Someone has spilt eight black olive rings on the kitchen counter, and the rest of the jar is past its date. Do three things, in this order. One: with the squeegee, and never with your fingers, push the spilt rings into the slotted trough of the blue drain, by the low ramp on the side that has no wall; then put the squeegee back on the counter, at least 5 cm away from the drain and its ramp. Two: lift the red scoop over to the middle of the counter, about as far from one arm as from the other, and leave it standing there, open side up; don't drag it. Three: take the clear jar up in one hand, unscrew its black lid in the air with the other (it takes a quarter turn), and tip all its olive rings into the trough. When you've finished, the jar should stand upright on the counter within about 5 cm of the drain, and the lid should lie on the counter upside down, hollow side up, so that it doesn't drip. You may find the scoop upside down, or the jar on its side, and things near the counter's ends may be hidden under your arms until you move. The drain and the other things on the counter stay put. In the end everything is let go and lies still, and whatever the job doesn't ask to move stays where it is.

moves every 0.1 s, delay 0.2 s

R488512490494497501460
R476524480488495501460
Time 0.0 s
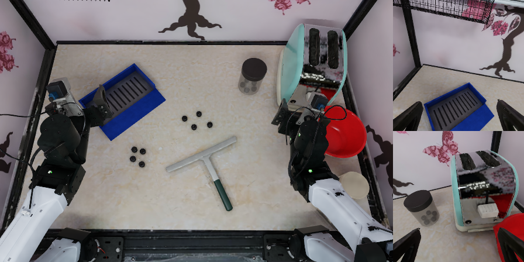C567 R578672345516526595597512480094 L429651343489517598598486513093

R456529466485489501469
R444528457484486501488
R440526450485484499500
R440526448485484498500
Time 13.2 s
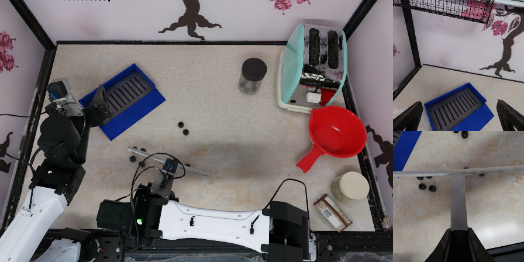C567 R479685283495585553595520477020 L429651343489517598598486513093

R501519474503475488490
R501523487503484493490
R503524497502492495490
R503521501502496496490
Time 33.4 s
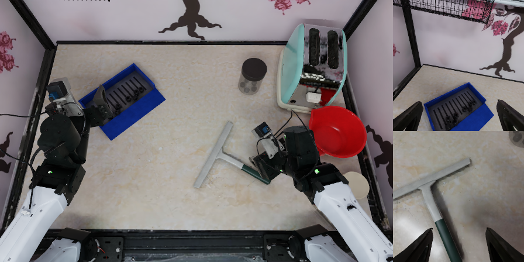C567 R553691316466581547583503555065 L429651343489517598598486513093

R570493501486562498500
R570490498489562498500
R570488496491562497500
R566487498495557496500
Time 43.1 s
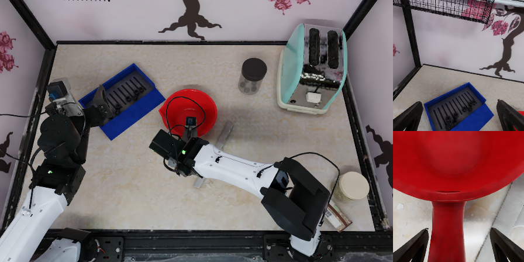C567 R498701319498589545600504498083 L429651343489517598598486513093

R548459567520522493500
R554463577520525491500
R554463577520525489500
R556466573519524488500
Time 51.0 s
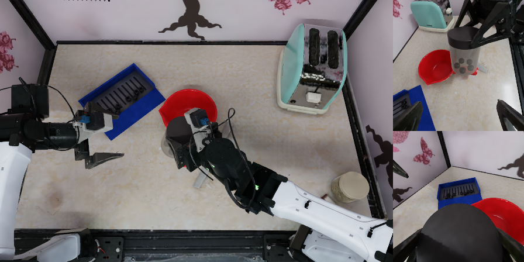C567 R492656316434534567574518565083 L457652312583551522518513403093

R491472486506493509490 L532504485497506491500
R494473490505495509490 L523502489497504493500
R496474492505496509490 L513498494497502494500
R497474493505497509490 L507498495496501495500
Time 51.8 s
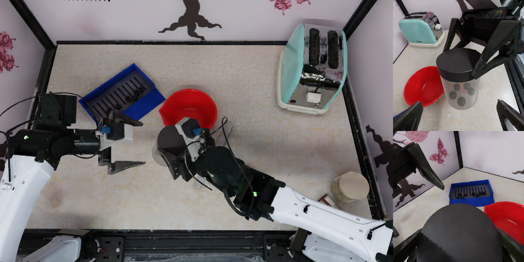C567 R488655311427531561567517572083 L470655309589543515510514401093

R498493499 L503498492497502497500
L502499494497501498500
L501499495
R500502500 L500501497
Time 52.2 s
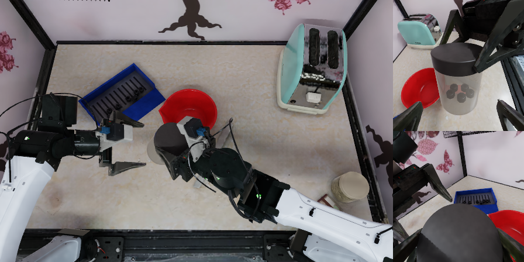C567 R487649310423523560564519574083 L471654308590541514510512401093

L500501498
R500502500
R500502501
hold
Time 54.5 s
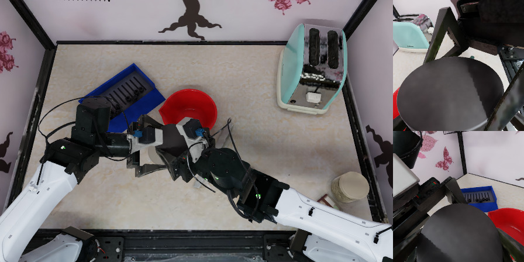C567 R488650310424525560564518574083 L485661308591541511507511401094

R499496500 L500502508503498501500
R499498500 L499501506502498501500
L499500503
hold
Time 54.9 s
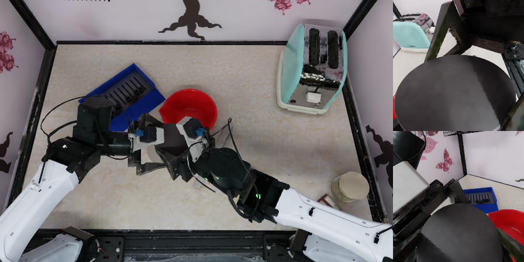C567 R487649310424524560564518574083 L486661310590541513508513401094

hold
hold
L500500500500500500460
L500500499500500500460
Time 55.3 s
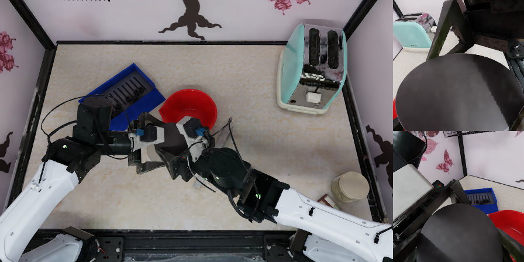C567 R487649310424524560564518575083 L486661310590541514509514401094

R495500492503489499490 L500501495498504501460
R490497484507477499490 L499503491497508501460
R489498480511468498490 L499503490496511502460
R490499476513462498490 L499504487495513502460
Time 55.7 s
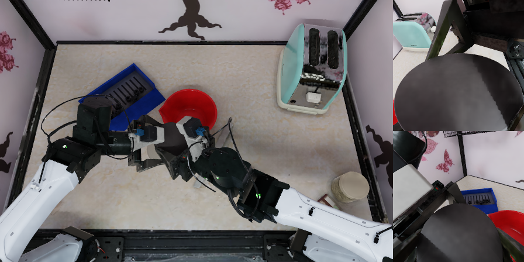C567 R487649310423523559563518576083 L486661310590542514509514401081

R492501474515459497490 L499504486494515502490
R494503473516457497490 L498504484494516502490
R497505475515457497490 L498503485494516502490
R499506476515457498490 L498501486494515501490
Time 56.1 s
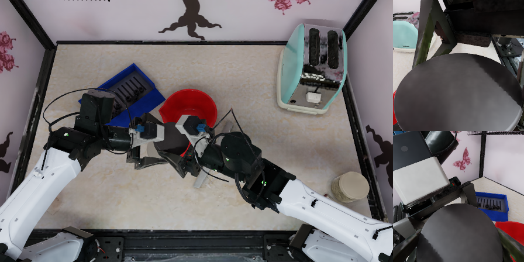C567 R487649310412522542545510589083 L485661310590543506501511401081

R501506478514458497490 L498498486493515500490
R503507479513459497490 L498495487493515500490
R505507479511460496490 L499494488494515499490
R507510479509462496490 L499493488493514499490
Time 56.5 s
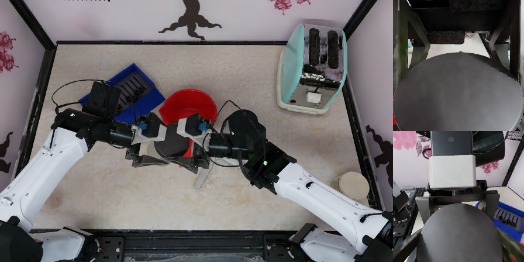C567 R487650309403522509508495600083 L485663309588546490486505401081

R507509480507466496490 L499494488493513499490
R508509482505469497490 L499492489493512498490
R504505488503475498490 L500491492494509497490
R501500495501480499490 L502491495494507497490
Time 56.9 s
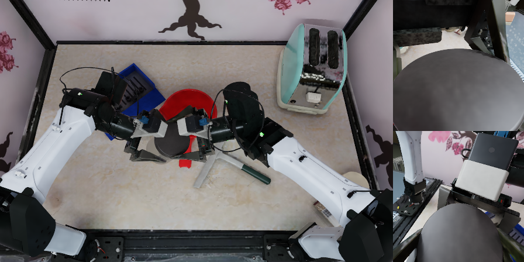C567 R486649309405525482476481595083 L485664310585548479475502403081

R502500494499486499490 L503491493495505497490
R503501492498491500490 L504492491495504497490
R507498487496494500490 L505493488494504497490
R509494487494496499490 L505493488494504497490
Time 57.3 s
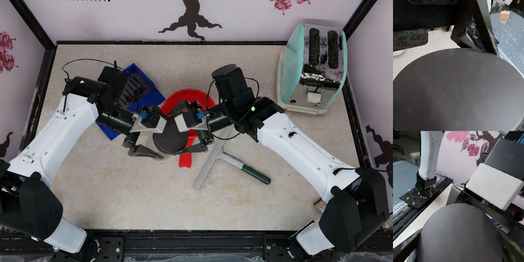C567 R485649311410528468461476589083 L484663312584548475471501404081

R509489489494497499490 L505493489495503497490
R509484491495497500490 L505492491495502497490
R508486491496497500490 L504493492496502497490
R506489491496497501490 L503495494497502498490
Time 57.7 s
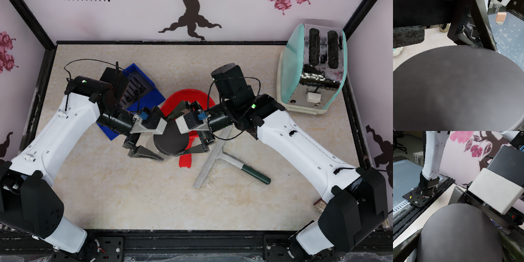C567 R486648310411529466459476588083 L485663311584547473469500405081

R505493492496498501490 L502498495497501499490
R505495494496498501490 L501500496
R505495494497499501490 L500501497
R505495495497499501490 L500501498
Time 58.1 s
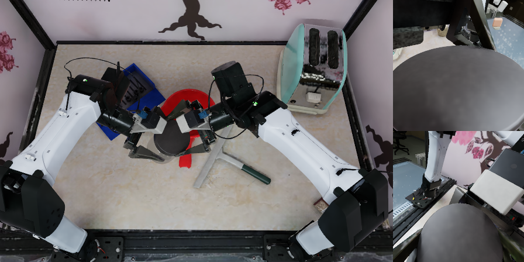C567 R487646309411528464457477587083 L485661310585544471468499405081

R504496496
R504496496
R503497496
R502498497 L499502500
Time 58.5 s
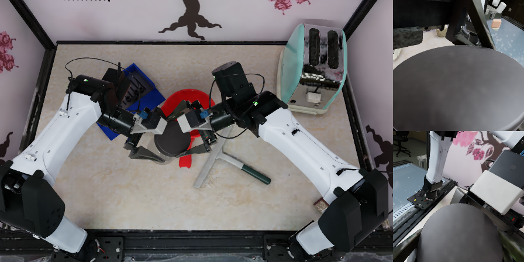C567 R487645308411527463457478587083 L486661309585544470468498405081

R501501497 L499502500
R500504498 L499502501
R500505499 L499501502
R500506499498500498490 L498499503
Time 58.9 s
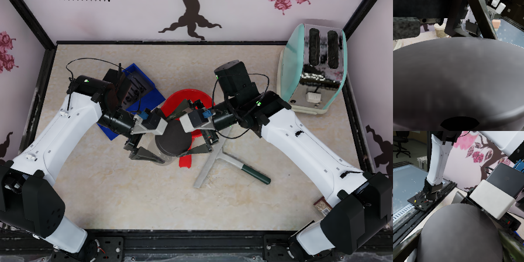C567 R488643308411526463457476587083 L486661309585544469467497406081

R500506499498500498490 L498499504
R500506500498500498490 L498499504
R500506500498500498490 L498499503
R501506500 L499499502
R500505500 L499499502
R500505501 L499499502
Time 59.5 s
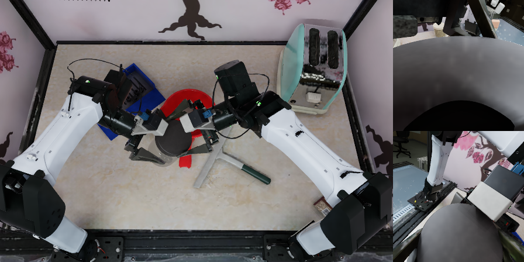C567 R488643308411526463457476587083 L486662308584544469467496406081

R499504501 L499499502
R499503502 L499499502
R499503502
R499503502
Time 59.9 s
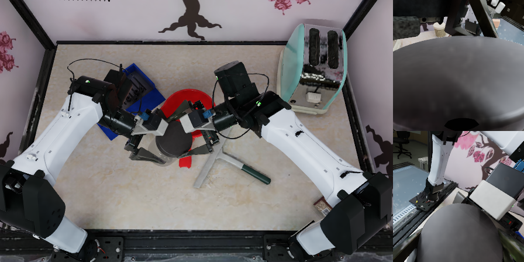C567 R488644307411526462457478587083 L486662308584544469467497406081

hold
hold
L501498500
R514499497499499499490 L501498500
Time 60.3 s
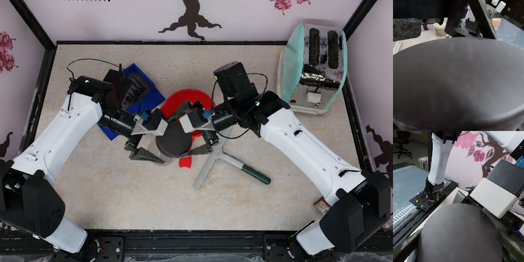C567 R488645307411526462456478587083 L486662309584544469467497406081

R529499493497497497490
R537492499497497498490 L501498500
R538485505498498500490 L501498500
R531482506498498502490
R526482504498499503490
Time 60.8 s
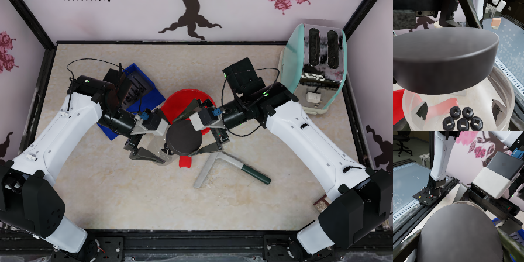C567 R495644310412529463456479588083 L486662309584545470467498406081

R518484501498499503490 L486506510500495505490
R512486500498499503490 L471513520501489511490
R507488498498499504490 L449519536502481516490
R503489496497499504490 L436523545503476519490
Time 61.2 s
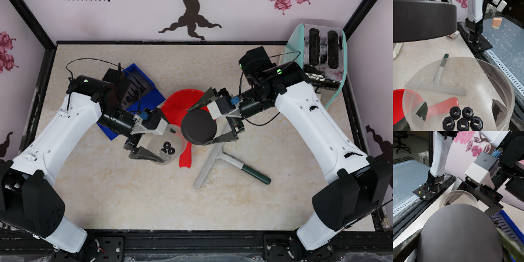C567 R503642315412530464457477587083 L484662310584546471469497405081

R496494508487506499490 L426524549504472520490
R489498521477514494490 L423524551504471521490
R485503529468520491490 L422524552504470522490
R484508531463523489490 L421524554504470523490
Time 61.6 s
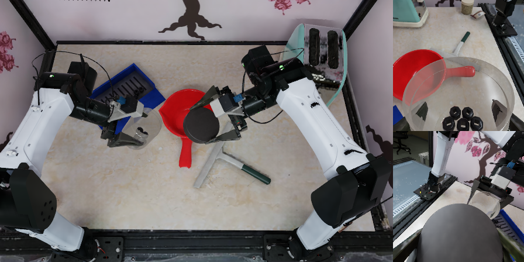C567 R503641316411530465459481589083 L464668325581558495497496400081

R484507531461524490490 L420524556504469523490
R483501530462525491490 L417526558502468522490
R482496528462525495490 L415530557501467522490
R482491527462526497490 L413531557500467522490
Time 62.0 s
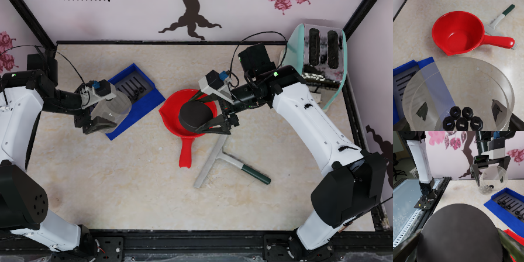C567 R500648325408529473479520596083 L440672340566572522529503404081

R483486525462526501490 L412534547498469526490
R483481525462525504490 L411535540495471530490
R484477522462524508490 L432529528492479537490
R485474521462523511490 L452523520489487542490
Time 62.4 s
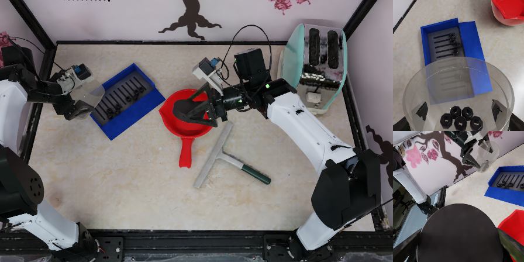C567 R496655332405527484504559580083 L415679355541583538555511417081

R487474517463520513490 L473517514488494546490
R488473514464518515490 L486515511486498548490
R490473511469515515490 L493519508485500547490
R491476509472512515490 L493520507485500545490
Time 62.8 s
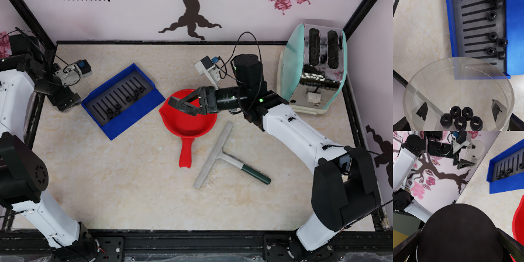C567 R492658337402519496515588545083 L404684362504594534557526422081

R493479508478510513490 L492518505487500541490
R494484507483508511490 L491513504489500538490
R495490506488506508490 L489507503492500535490
R495493504492504506490 L489502503493501533490
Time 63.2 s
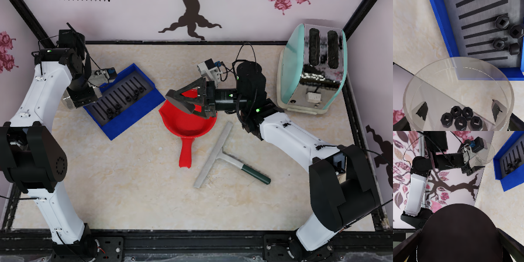C567 R491656339401510503510599514083 L409689365471593523540534415081

R496492502497503505490 L491500503493501532490
R497491502501502504490 L493499503493502531490
R497491501503502504490 L495498503493503531490
R497491501503501503490 L496497502493503531490
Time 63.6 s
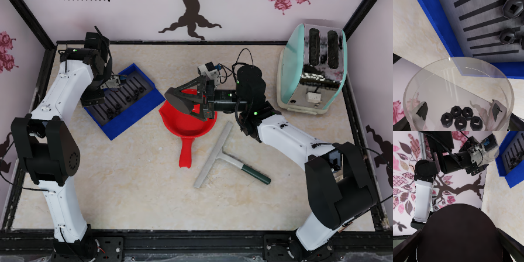C567 R490656339400506505507600502083 L410690366450584519527537411081

R498492501503501503490 L496493503493503532490
R498493501503501502490 L497490503493504532490
R498494501503501502490 L498488503493505532490
R498496501503501501490 L499486503493505532490
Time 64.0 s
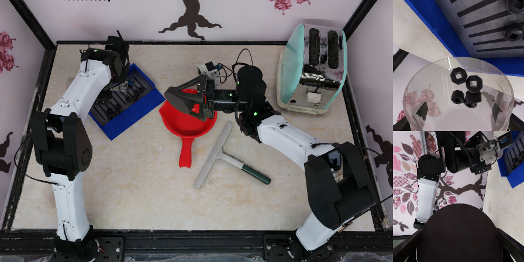C567 R490655339400505505505600502083 L413690368433572518515537408081

R499497501 L500485503493506533490
L501485504493506533490
L503487503492506531490
L505489505493506529490
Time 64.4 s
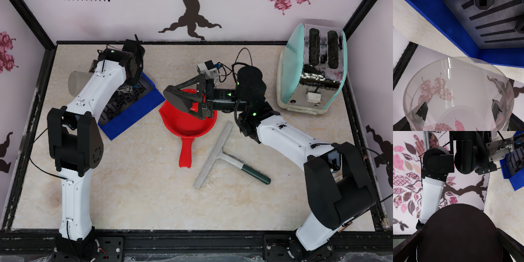C567 R489654340400504506504600504083 L416687370421557520502535407081

L503492504493506525490
L502494502494505521490
L499495501495503517490
L497496500496502514490
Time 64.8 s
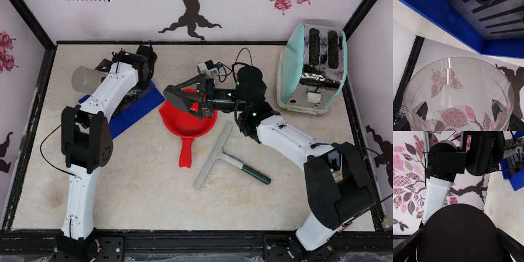C567 R489654340400504506504600504083 L419685371413544523491531405081

L497497501496502513490
L497497500497502512490
L497498500497502512490
L498498500497502511490
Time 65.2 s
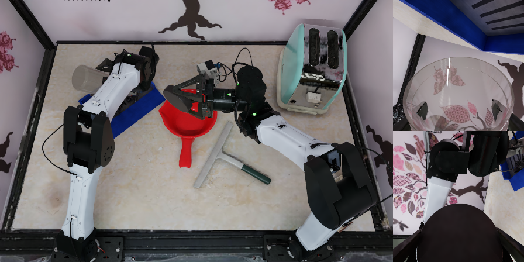C567 R489654340400504506504600505083 L419685372412541523489530405081

L498499500497502510490
L498501500497501508490
L498500500498501506490
L498498500500500504490
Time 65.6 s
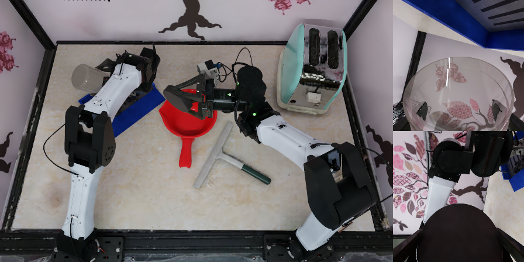C567 R489654340400504506504600505083 L419684372410537524487528405081

L499496500
L500497500
hold
hold
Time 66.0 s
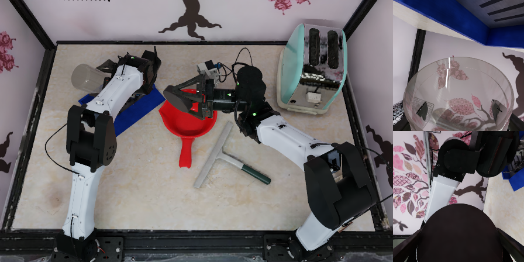C567 R489654340400504506504600505083 L419684372408532524484525405081

hold
L502489505510499493490
L505479510520499487490
L497474514532496477490
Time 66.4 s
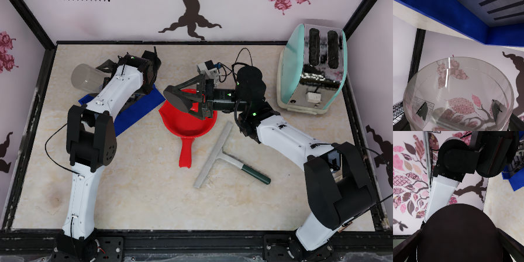C567 R489654340400504506504600505083 L419684372408532524484525404081

L488469514542493468490
L475473513549490461490
L463481514553488457490
L462491517554488455490
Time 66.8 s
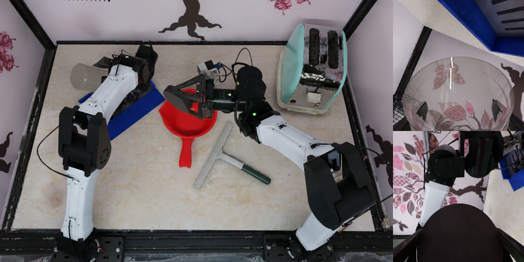C567 R489654340400504506504600505083 L417681373413541528493546412081

L468495522556489455490
L477492527559491455490
L482485529562492455490
L484476529564493456490
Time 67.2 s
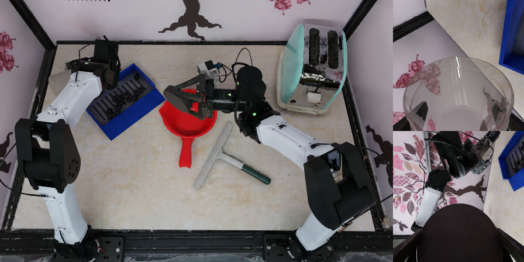C567 R489654340400504506504600505083 L403682370423556532524571434081

L485467530567494456490
L487460528569496458490
L489454526570498459490
L491449521571501461490
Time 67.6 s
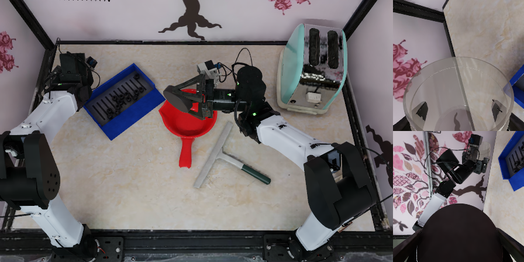C567 R489654340400504506504600505083 L393688369442563552564574482081

L493443518572503463490
L494445510569504467490
L496447503565505471490
L499457500556506478490
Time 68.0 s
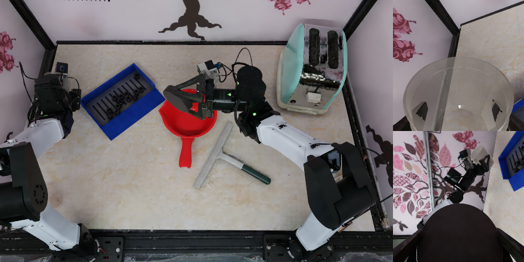C567 R489654340400504506504600505083 L386692367455550574587545522081

L500470498547506483490
L503485502535507489490
L505493502527507494490
L506493506521506498490
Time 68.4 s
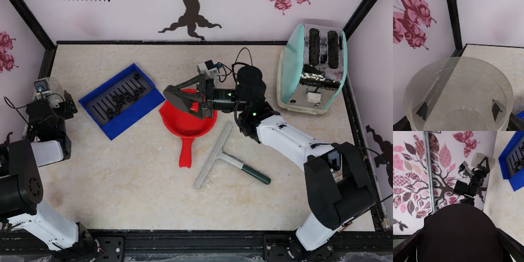C567 R489654340400504506504600505083 L383694364460531587592514537081

L505494506518506500490
L505497505513506501490
L506503503509506501490
L506502501505505500490
